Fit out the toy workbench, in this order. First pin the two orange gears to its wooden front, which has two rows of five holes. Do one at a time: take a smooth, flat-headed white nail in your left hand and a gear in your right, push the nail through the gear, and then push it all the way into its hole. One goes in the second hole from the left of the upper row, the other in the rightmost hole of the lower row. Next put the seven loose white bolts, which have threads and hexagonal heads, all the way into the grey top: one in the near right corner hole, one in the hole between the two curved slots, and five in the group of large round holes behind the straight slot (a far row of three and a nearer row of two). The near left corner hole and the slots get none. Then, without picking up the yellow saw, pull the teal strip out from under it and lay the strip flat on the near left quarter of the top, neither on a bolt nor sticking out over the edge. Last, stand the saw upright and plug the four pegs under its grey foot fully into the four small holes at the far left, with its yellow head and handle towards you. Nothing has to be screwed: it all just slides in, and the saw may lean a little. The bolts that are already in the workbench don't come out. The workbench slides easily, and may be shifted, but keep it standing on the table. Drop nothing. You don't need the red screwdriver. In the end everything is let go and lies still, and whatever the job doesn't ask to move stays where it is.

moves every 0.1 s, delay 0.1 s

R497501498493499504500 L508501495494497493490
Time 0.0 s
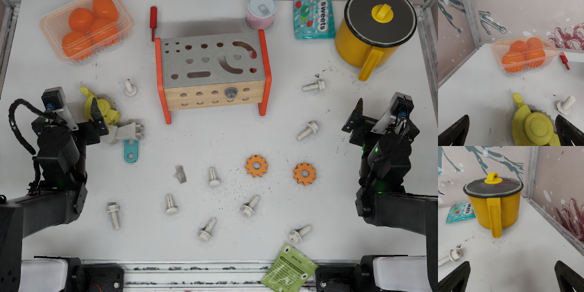C570 R594696336532525591594503466093 L422696341483533593598499519093

R494501495487498508500 L516501490487494486490
R488499493481498512494 L529500482481491481460
R484502491477498515494 L534500476477489479462
R479515484468498517488 L542513463470487482478
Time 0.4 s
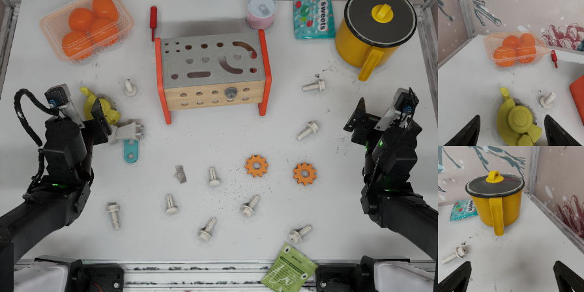C570 R592690336528535589594507467088 L433691339489543590597485519049

R474525476462497519491 L545524452465486485500
R471526470458499520490 L546526446466486493500
R468524465457500520494 L543521444470486499500
R467521462456502518500 L535518448476487505500
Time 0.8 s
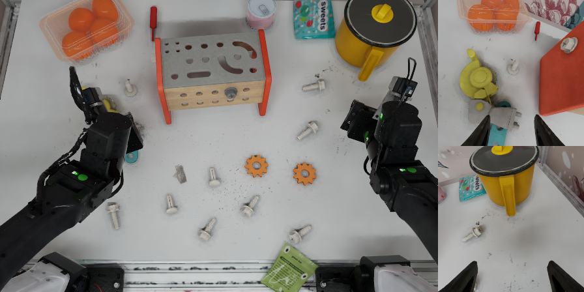C570 R584692333516565574594514467074 L455694327495568573594478526047

R468523459455503516500 L530515452482488509500
R470522457457504513500 L523510459489489511500
R472519457460505511500 L521505465494491512500
R475514459465505508500 L517501472498493512500
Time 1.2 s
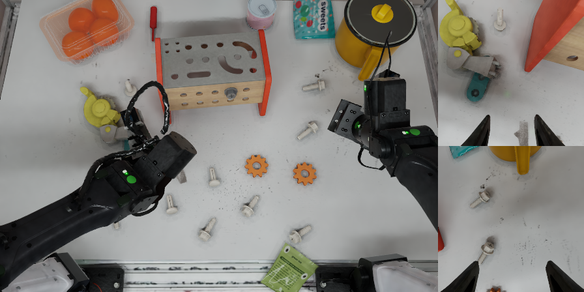C570 R574696325505590544591514461074 L471699313491579561595488530047

R477510463469505506500 L516498477501494512500
R480507467473505504500 L514497481503495511500
R482505471476504503500 L514497483504497511500
R484504474480504501500 L512496485505498510500
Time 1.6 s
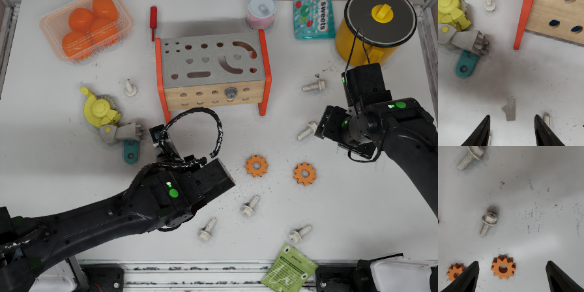C570 R566699318500598520589509456074 L481701305487578561595493530047

R485504476482503501500 L512496487505499510500
R485503478484502500500 L511496489505499509500
R487502480486501499500 L511496490505499509500
R488502482488500499500 L510496491505501508500
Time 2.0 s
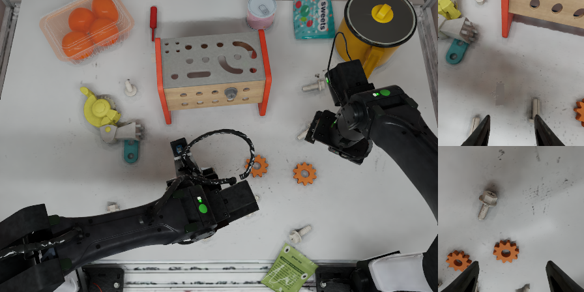C570 R561700313499600507589504455074 L489702299486577562596495528047

R488502483491499499500 L509496492505502508500
R490503484493498499500 L507497493505503508500
R490503485494498499500 L508497494504503507500
R491505486495497499500 L508498495504503507500
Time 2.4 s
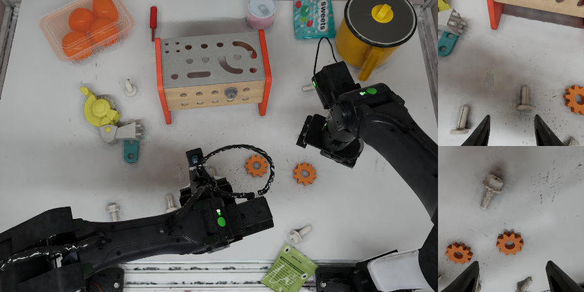C570 R557701311498600503590503457074 L495703296488576564597495524047

R492506485495497498500 L508498496504503507500
R493508485495497498500 L507500497504503507500
R494509485495497498500 L506501498504503507500
R496510487496498498500 L504503501504502506500
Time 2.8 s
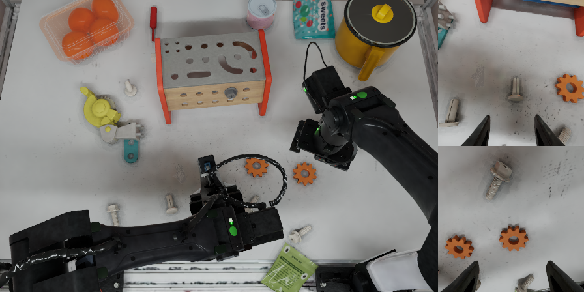C570 R554702308499600501592502461074 L500705293490576564598496520047

R497511488496498499500 L504504503504501506500
R498511490497499499500 L501504506504500505500
R498511491497499499500 L499505508504500505500
R498511492497499499500 L497505509504500505500
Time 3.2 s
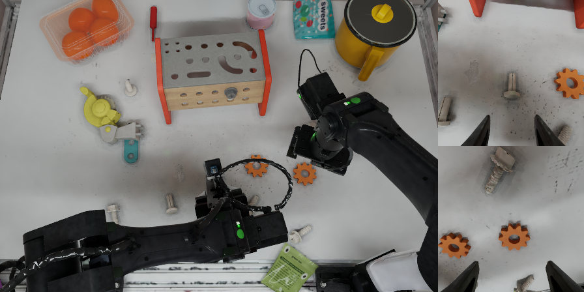C570 R553705307498600500593501463074 L502708293490576564598497519047

R499512493497500498500 L495506510504500505500
R500512494497500498500 L492505508504500506500
R501513493497500498500 L490503507504500507500
R502512493497500498500 L488501506503500508500
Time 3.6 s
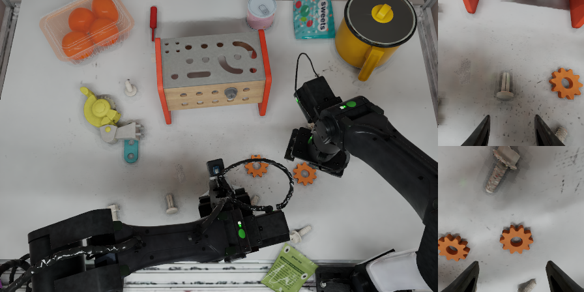C570 R552707307498600501593502464074 L504709293493576565598494519047

R502511493497500498500 L488500506503500508500
R502508494497500498500 L488500506503500509500
R502507494496500498500 L487500506503500509500
R502505493496500498500 L487500505503500509500
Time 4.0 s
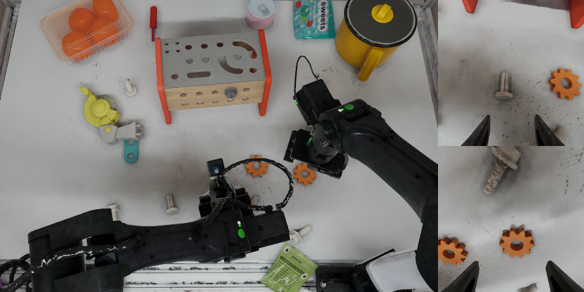C570 R552709307498600501593502464074 L504709293493576565598493519047

R502505493496500498500 L487500505503500509500
R502504493496500498500 L487500505503500509500
R502504493496500498500 L487500506503500509500
R503504492496500498500 L487500506503500509500
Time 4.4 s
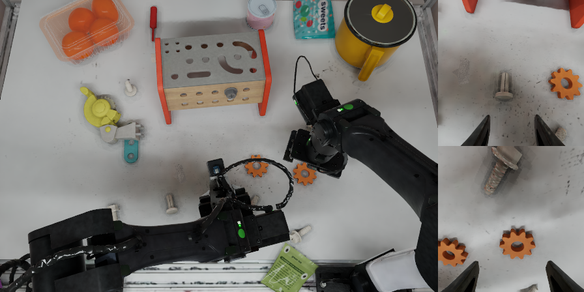C570 R552709307498600501593502464074 L504709294492576565598494519047

R503504492496500498500 L488500505503500508500
R503503492496500498500 L489499503503500507500
R503503492496500498500 L489499503502500507500
R503503492496500498500 L489500503502500507500
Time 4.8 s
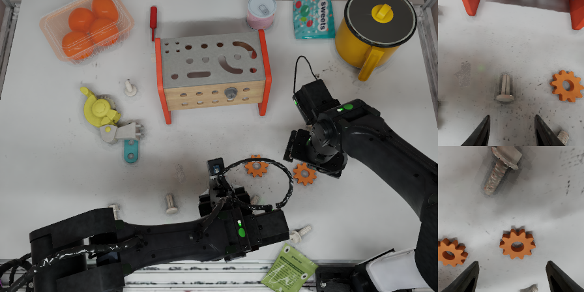C570 R552709307498600501593502464074 L503709294492575566598494519047

R502503492496500498500 L489500502502500507500
R502503493496500498500 L489500503502500507500
R502503494497500498500 L489500503502500507500
R502503494497500498500 L490500502502500507500
R502503494497500498500 L490500502502500507500
R502503494497500498500 L489500502502500507500
R502503494497500498500 L489500502502500507500
R502503494497500498500 L490500502502500507500
R502503494497500498500 L490500502502500507500
R502502495 L490500502502500507500
R502501495 L490500502502500507500
R502500497 L490499502502500507500
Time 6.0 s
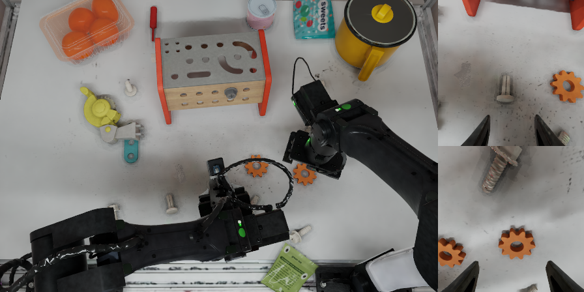C570 R552710306499600499593501464074 L503709294491574566598495519047

R502500498 L491499502501500506500
R501500498 L494499502501500504500
R501500498 L496498501
R501500498 L496498501
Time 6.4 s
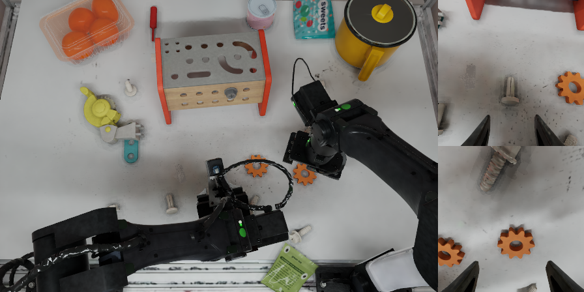C570 R552710306499600498593500464074 L501709295488573567598499519047

R502500499 L496499501
R502500498 L497499501
R502500499 L497499501
L497499501
L497499501
L497499501
L497499501
L498499501
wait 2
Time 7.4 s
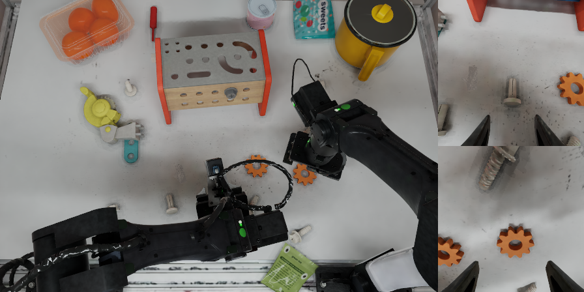C570 R553710305499600498593500464074 L501709295487573567598500519047

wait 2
R501510497501501501500 L499510504500502500500
R502520495 L499520508500503500500
R501527495501502501500 L499527510500503499500
R499525501503502502500 L502528511500503498500
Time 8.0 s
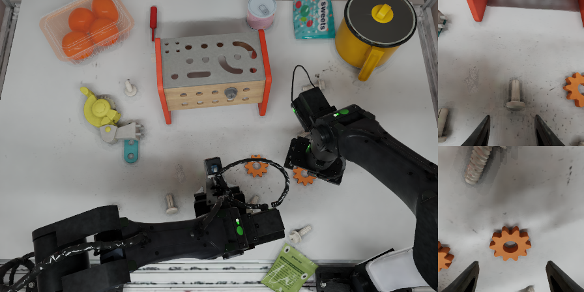C570 R554716302501600495593497463074 L498714297486573567598503517047

R496520508504502503500 L507521510500503496500
R496516509504501503500 L509515509501502495500
R495509510504501503500 L510509505501502495500
R495504508504500503500 L508506502500501496500
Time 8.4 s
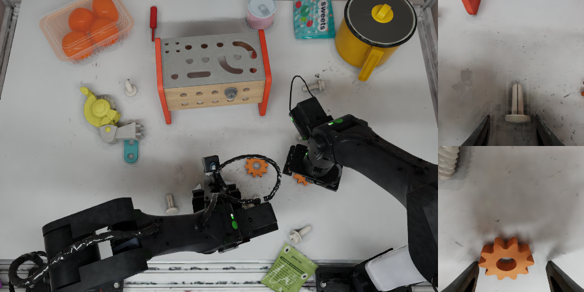C570 R554721302501600496593498463074 L499719299487573568599503516047

R496501506503500502500 L506503501500501497500
R497500505 L505502500500500497500
R498500504 L504502500500500497500
R498500504 L504502500
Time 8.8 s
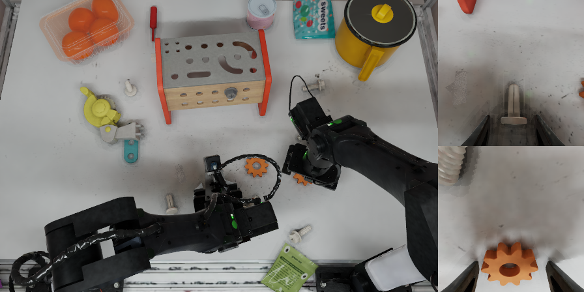C570 R554722303500600497593499463074 L499719300488572568599502515047

R498500504 L504502500500500497500
R498500504 L504502500
R498500504 L504502500
R498500504 L504502500
R498500503 L503502500
R498500502 L503502500
R498500502 L503502499
R498500502 L502502499
R499500502 L502502499
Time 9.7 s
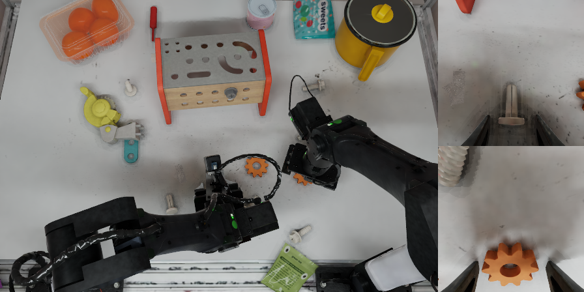C570 R553722304499600499593500462074 L500719300489572568599501515047

L502502499
L502502499
L502502499
L502502499
L501502499
L501502499
